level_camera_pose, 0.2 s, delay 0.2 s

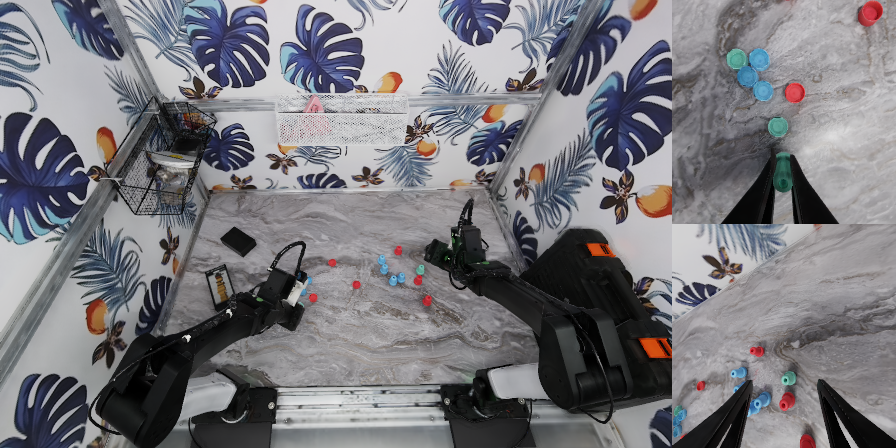R 289 763 504, -10 70 70, 90 36 -24, 68. L -136 835 358, 21 90 37, 88 -1 -47, 17. Camera 881, -1 77 63, 100 2 0
R572691376490570570590536476068 L466709340521590537588499453017

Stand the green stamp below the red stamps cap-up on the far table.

R563688374476580554581547465066 L466700352516590540594499465011
